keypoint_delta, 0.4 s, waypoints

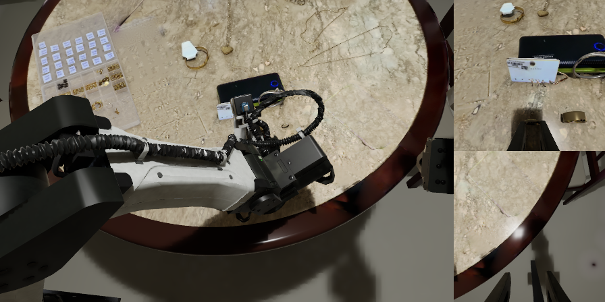R 275 443 195, 6 87 49, 99 -1 -10, 35. L -11 537 299, -20 54 82, 98 3 21, 14. Camera 568, -6 89 45, 100 7 0

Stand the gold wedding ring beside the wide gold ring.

R500500500496500500505500499 L504512501495486508504487510
